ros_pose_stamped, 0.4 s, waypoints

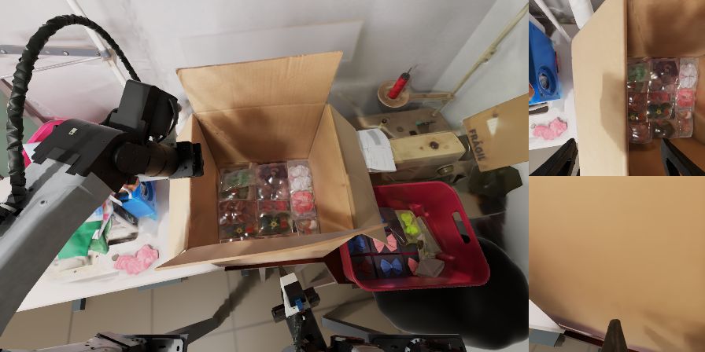R 171 -9 256, 92 33 -21, 34 -94 2, 0. L 372 207 394, 44 -4 -90, 8 -99 8, 77. Camera 112 30 850, 45 0 -89, 0 -100 0
right_pose: {position: {x: 0.1710, y: -0.0087, z: 0.2562}, orientation: {x: -0.766, y: -0.142, z: -0.619, w: 0.099}}
right_gripper: {position: 0.0000}
left_pose: {position: {x: 0.3723, y: 0.2068, z: 0.3938}, orientation: {x: 0.973, y: 0.047, z: 0.224, w: 0.030}}
left_gripper: {position: 0.0774}

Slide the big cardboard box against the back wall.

right_pose: {position: {x: 0.1919, y: -0.0063, z: 0.2553}, orientation: {x: -0.767, y: -0.142, z: -0.617, w: 0.101}}
right_gripper: {position: 0.0005}
left_pose: {position: {x: 0.3988, y: 0.2050, z: 0.3358}, orientation: {x: 0.973, y: 0.044, z: 0.225, w: 0.027}}
left_gripper: {position: 0.0678}
